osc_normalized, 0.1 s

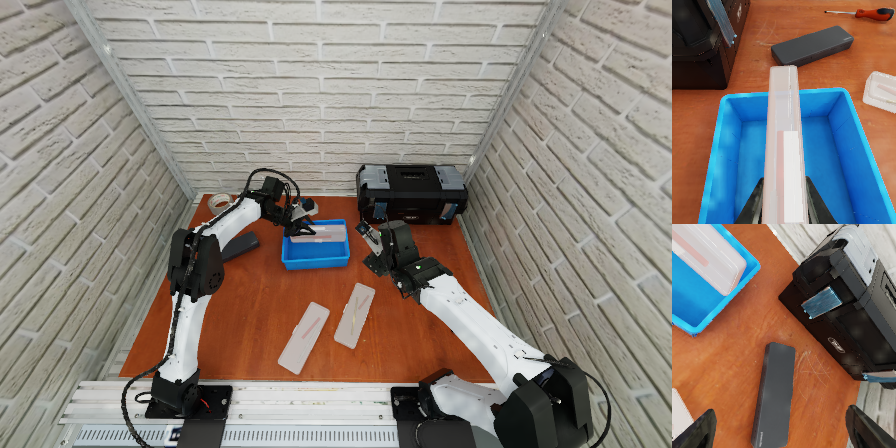R 357 -196 199, 76 4 -65, 50 -67 54, 86. L 477 20 119, 1 -82 -58, -100 -3 1, 26. Camera -48 -57 800, 63 0 -78, 0 -100 1

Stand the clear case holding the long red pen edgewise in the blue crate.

[0.020, -0.060, -0.057, 0.038, 0.080, -0.047, -0.86, 0.015, 0.001, -0.038, 0.001, 0.005, 0.000, 1.00]
